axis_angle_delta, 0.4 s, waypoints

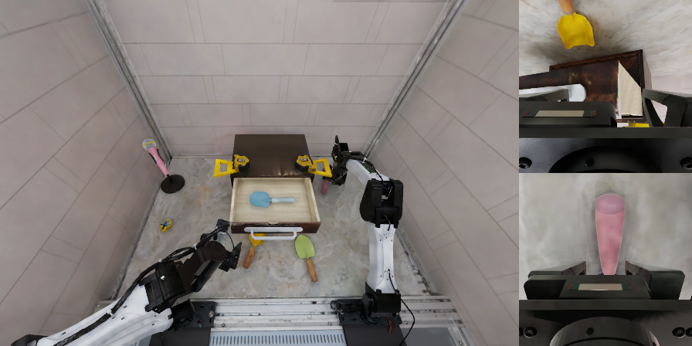R 546 -307 32, 27 4 -96, 39 91 14, 47. L 187 161 174, 74 -31 -59, 39 92 0, 85. Camera -51 60 811, 64 -1 -77, -1 -100 0

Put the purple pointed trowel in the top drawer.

right position: -0.2 0.0 -1.0; rotation: -0.17 0.98 -0.14 1.1; gripper: 4.8
left position: 0.0 0.0 0.1; rotation: 0.48 0.36 -0.80 0.1; gripper: 8.6
